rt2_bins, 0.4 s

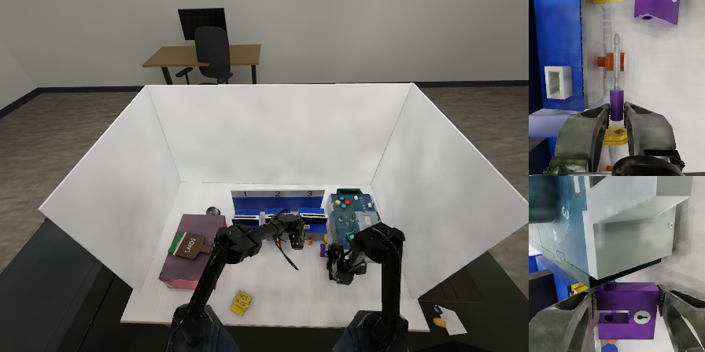R 333 -221 49, 76 -9 -64, -64 4 -77, 54. L 381 -82 68, 16 -20 -97, -98 3 -17, 14. Camera -123 36 1010, 69 4 -72, 3 -100 -3

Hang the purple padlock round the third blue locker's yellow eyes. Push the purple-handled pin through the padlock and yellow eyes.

0 132 128 128 128 128 128 95 128 128 128 128 128 128 255
